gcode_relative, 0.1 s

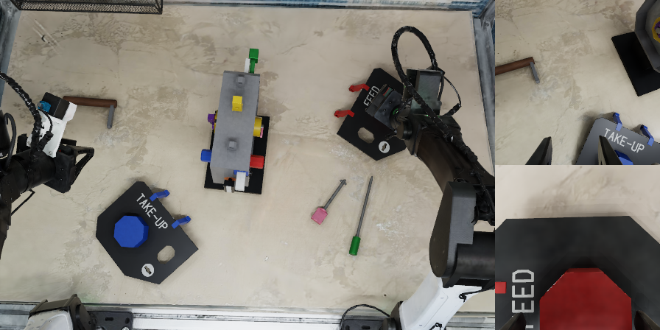R 467 -323 49, 53 -4 -85, -47 -85 -25, 85. L 301 286 212, 56 -35 -75, -41 -90 12, 33. Camera 33 -11 1002, 30 0 -95, 3 -100 1

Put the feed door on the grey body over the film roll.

T1 G91 G1 X1.3 Y-0.2 Z-2.2 A0.0 B0.0 C0.0 S86.4
T2 G91 G1 X0.0 Y0.0 Z0.0 A0.0 B0.0 C0.0 S32.8
